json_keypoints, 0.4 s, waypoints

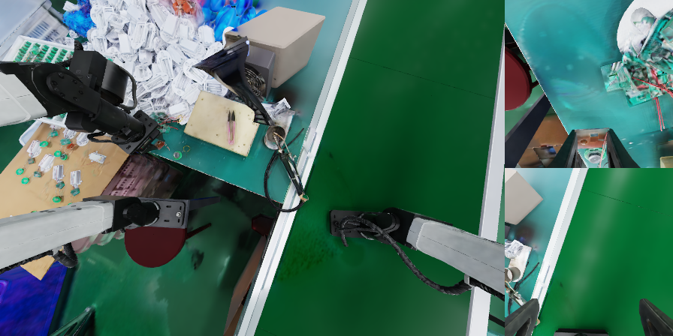R 276 -350 306, 44 3 -90, 0 -100 -3, 94. L 210 314 32, 3 4 -100, 81 -59 0, 27. Camera 74 4 442, 17 3 -99, 5 -100 -2
{"right": {"points": [223.1, -352.9, 413.5, 276.2, -292.9, 307.6, 275.9, -406.8, 304.1]}, "left": {"points": [206.8, 309.5, 152.0, 229.0, 300.0, 32.1, 190.7, 327.9, 32.1]}}

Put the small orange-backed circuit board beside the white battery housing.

{"right": {"points": [222.9, -352.8, 413.6, 276.1, -292.8, 307.7, 275.8, -406.7, 304.3]}, "left": {"points": [203.6, 308.1, 179.1, 214.8, 306.5, 59.2, 198.6, 318.3, 59.2]}}
